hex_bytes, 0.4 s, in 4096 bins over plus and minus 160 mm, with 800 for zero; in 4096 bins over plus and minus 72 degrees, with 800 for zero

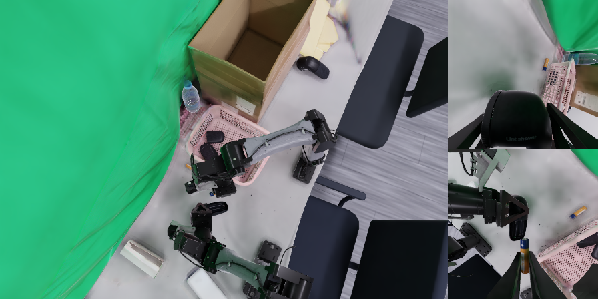R -24 1023 150, -18 95 -27, -31 21 93, 14. L -91 1134 82, -17 68 71, 6 -71 70, 76. Camera 1200, 0 96 27, 100 0 0

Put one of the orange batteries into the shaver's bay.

7FD80180D8007FE7FFFFF7BC80A7E76A789878D9EC
